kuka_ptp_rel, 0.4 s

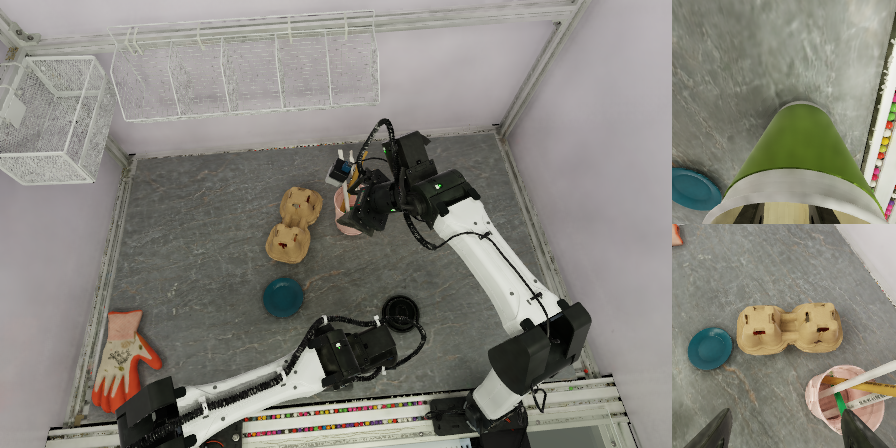R joints 21 104 102 -51 -30 -36, 403 -59 250, 29 66 -69, 92 -39 1, 70. L joints -71 103 79 -64 -7 23, 126 -6 92, 11 2 -99, -99 8 -11, 28. Camera 54 -17 895, 43 -2 -90, -9 -100 -2

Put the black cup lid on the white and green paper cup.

R: GRIP(70.6)
L: PTP_REL {A1 0.75, A2 1.27, A3 10.65, A4 -9.16, A5 0.97, A6 -0.25}
L: GRIP(27.0)
